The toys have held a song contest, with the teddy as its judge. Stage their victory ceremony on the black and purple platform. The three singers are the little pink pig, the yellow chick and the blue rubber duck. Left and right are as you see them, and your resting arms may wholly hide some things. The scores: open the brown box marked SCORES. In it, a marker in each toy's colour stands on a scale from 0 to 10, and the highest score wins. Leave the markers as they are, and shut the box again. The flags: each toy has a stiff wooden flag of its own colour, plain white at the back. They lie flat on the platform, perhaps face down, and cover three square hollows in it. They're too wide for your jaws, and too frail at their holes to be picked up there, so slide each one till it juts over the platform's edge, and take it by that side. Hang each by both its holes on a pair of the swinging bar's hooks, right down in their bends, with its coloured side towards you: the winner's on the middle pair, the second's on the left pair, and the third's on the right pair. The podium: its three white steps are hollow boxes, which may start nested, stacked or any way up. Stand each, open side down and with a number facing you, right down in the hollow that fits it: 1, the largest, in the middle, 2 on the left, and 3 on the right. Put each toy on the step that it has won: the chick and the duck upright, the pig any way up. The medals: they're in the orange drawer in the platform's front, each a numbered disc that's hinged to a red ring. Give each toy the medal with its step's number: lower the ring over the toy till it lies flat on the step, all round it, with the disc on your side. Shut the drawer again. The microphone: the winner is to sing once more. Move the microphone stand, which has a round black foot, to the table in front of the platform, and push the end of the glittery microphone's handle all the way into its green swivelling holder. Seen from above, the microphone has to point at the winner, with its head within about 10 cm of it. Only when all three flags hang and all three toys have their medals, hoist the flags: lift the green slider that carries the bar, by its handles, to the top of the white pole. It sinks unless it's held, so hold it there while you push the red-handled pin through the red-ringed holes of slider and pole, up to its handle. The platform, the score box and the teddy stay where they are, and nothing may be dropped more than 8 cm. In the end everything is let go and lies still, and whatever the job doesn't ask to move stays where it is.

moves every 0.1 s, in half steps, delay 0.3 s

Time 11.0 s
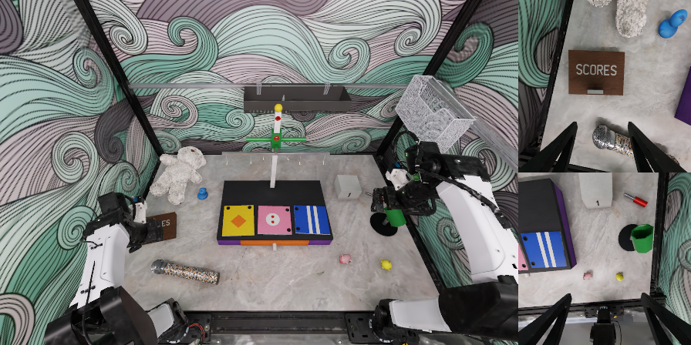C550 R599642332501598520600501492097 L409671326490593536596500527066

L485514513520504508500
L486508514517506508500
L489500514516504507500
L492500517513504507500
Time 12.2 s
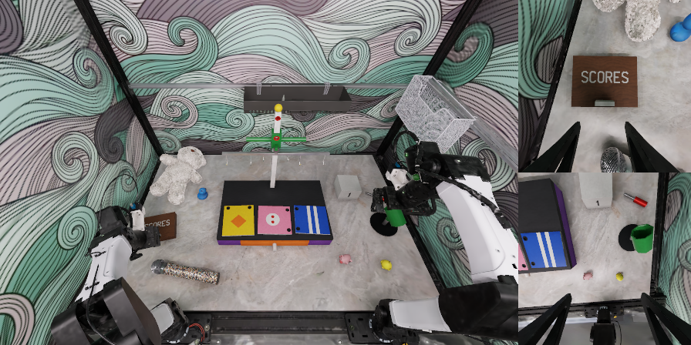C550 R599642332501598520600501492097 L404680327487588546597501526060

L502502507
L502504507
L502504507
L502504507
L503504506
L503504506
L503502506
L503500506
L503500506
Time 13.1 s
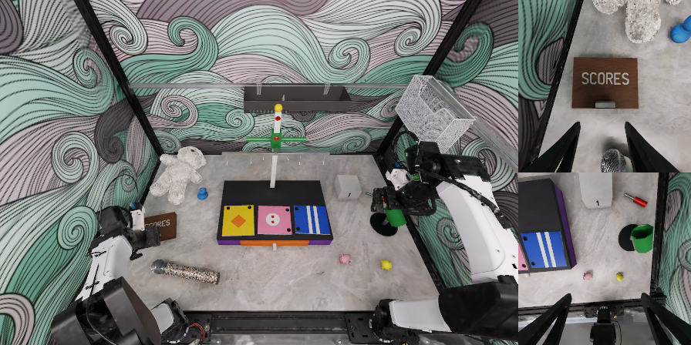C550 R599642332501598520600501492097 L403680327486588546597501526060

L503500506
L503498506
L504500504
L504500504
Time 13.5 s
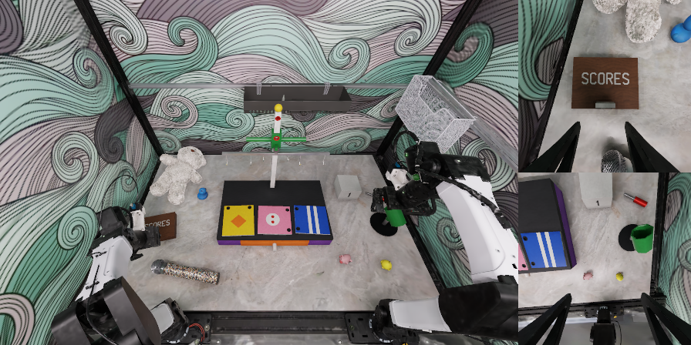C550 R599642332501598520600501492097 L403680327486587547597502526060

L504500504
L504500504
L504500504
L503508508
L500518514
L499526518501500499493
L496530521501498499493
L496518516
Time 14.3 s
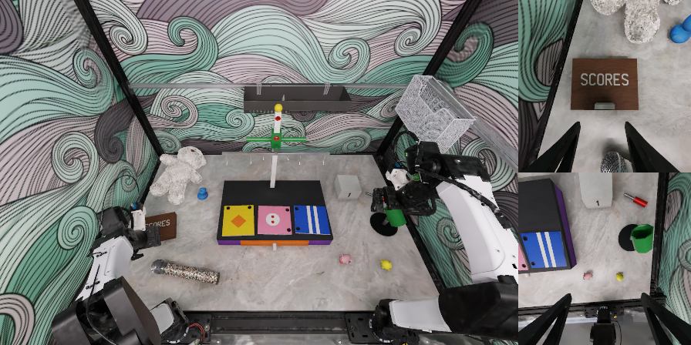C550 R599642332501598520600501492097 L404681328486587548597502525060

L493514516
L492512514
L495516514
L495512509
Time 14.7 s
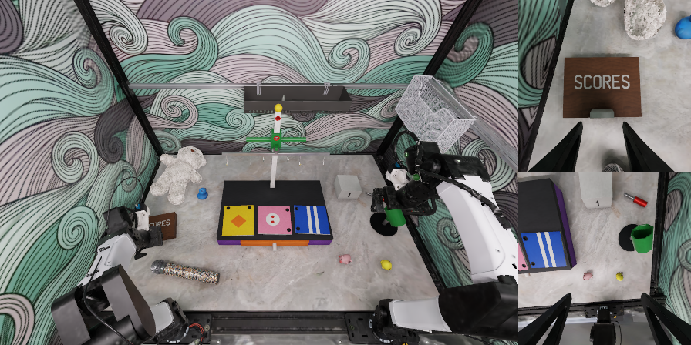C550 R599642332501598520600501492097 L404685330488587547597501524054

L495510509501498501493
L493510510501496501493
L495516509
L496518507
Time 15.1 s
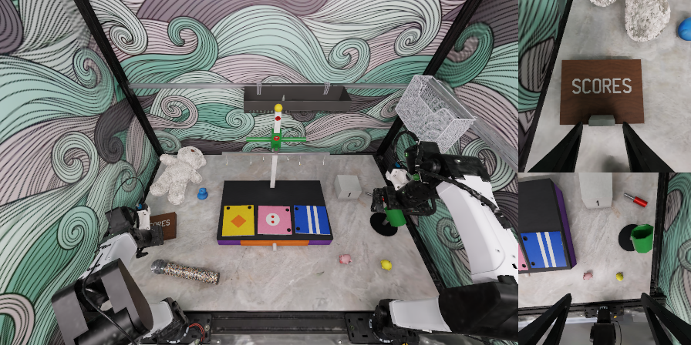C550 R599642332501598520600501492097 L403687332488587548597501523052

L494512506
L494506503
L494502503
L494502500
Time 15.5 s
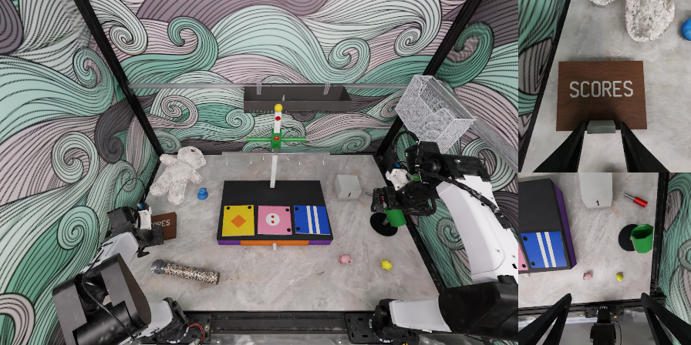C550 R599642332501598520600501492097 L403689333488587548597501523047

L496502499
L496502499
L496502499
L496502499
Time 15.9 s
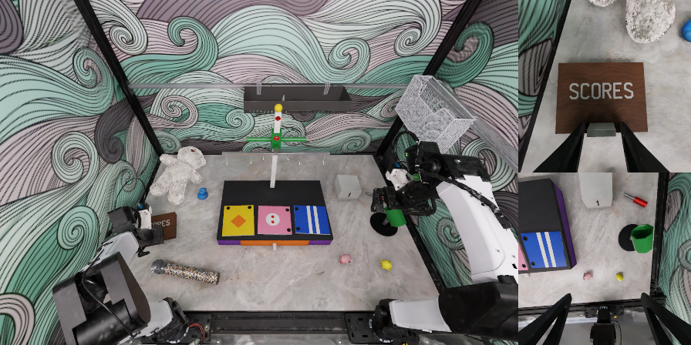C550 R599642332501598520600501492097 L403689334487586549597501523047

L496502499
L496502499
L496502499
L496502499
L496502499
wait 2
L499500499500500500495
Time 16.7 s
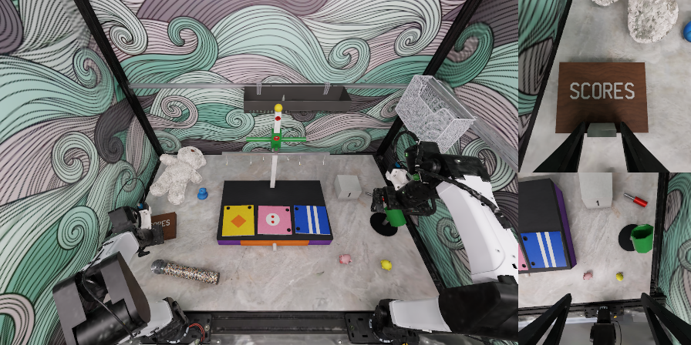C550 R599642332501598520600501492097 L403689334487587548597501525047

L500500500500500500495
L500500500500502500495
L500500500500502500495
L500500500500502500495
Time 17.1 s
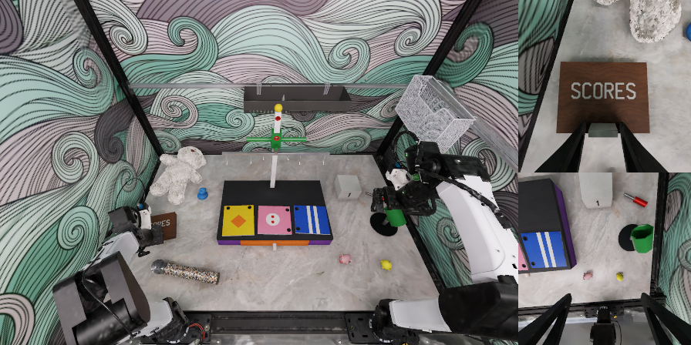C550 R599642332501598520600501492097 L403689334486587548597501525044

L500500500500500500495
L500498500500500500495
L500498500500500500495
L500498500500500500495
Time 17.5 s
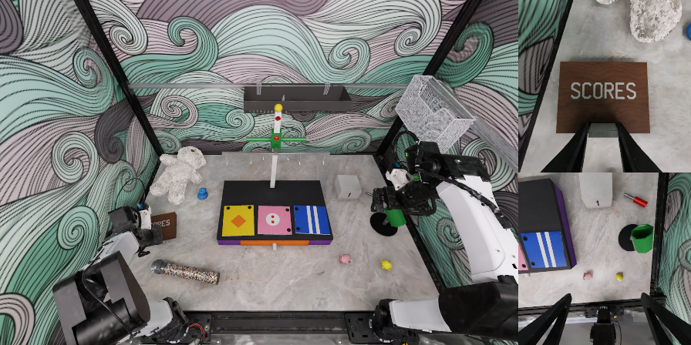C550 R599642332501598520600501492097 L403690333486587548597501525038

L500498500500500500495
L500498500500500500495
L500498500500500500495
L500498500500500500509
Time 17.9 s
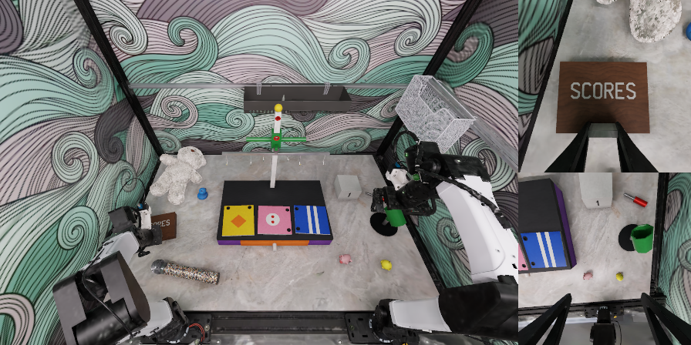C550 R599642332501598520600501492097 L403690334486587548597501525034

hold
hold
hold
L499482504491500497500
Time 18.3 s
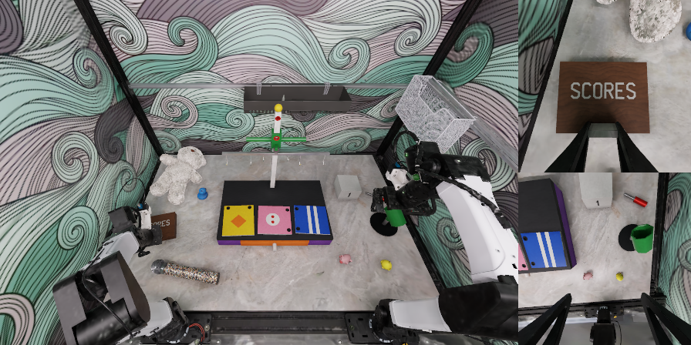C550 R599642332501598520600501492097 L403690334486587548597501525034

L497466509482500496500
L496452516473500494500
L495444520472500492500
L495444526472500492500
L495450523472498492500
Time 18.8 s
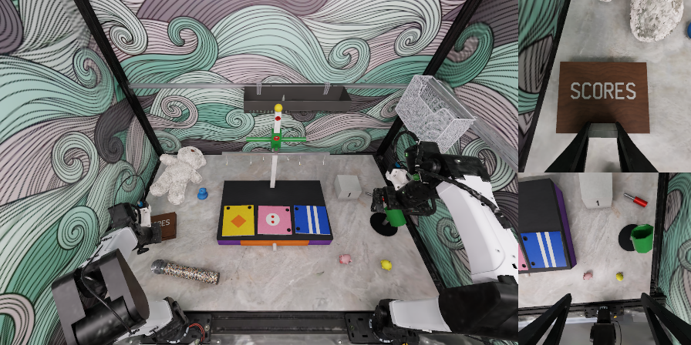C550 R599642332501598520600501492097 L402688334488590542597502525034

L495458523469498492500
L495464523467498491500
L494468524464498491500
L494472524464498491500
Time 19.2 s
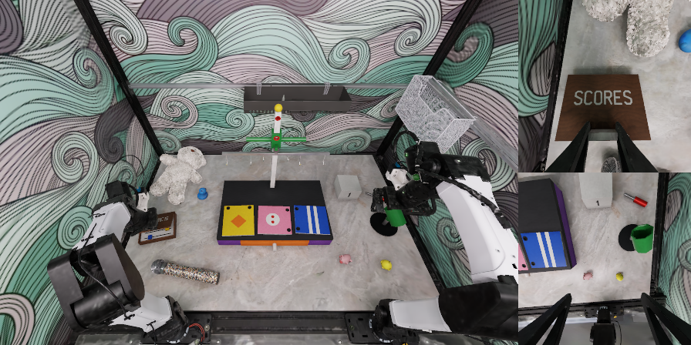C550 R599642332501598520600501492097 L401679340491595530597502524034

L496482516470498494500
L500490503474498495500
L503496491477496495500
L501494493479498496500
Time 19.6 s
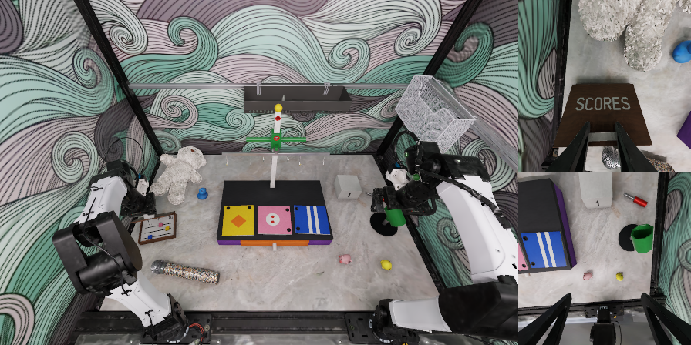C550 R599642332501598520600501492097 L399673348495599517597501523034

L501494493482498496500
L501494493484498496500
L501494493486498498500
L503494491489498497500
